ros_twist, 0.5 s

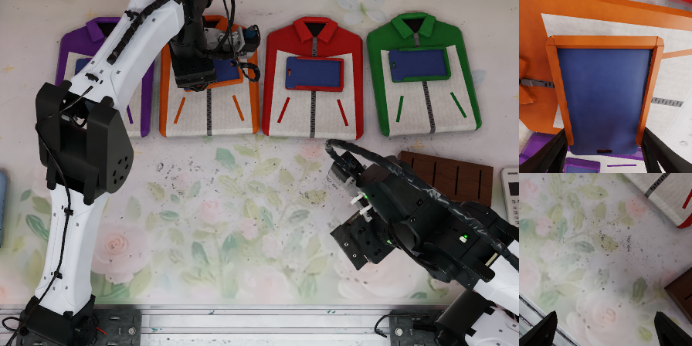R 168 -146 126, 32 27 -91, 65 -76 0, 89. L 451 124 76, 5 1 -100, -98 -19 -5, 66. Camera 1 -2 872, 30 1 -95, 0 -100 -1

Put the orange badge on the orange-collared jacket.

right_twist: {linear: {x: 0.000, y: 0.000, z: 0.000}, angular: {x: 0.00, y: 0.00, z: 0.00}}
right_gripper: {position: 0.090}
left_twist: {linear: {x: 0.029, y: 0.017, z: -0.044}, angular: {x: 0.01, y: -0.01, z: -0.13}}
left_gripper: {position: 0.056}
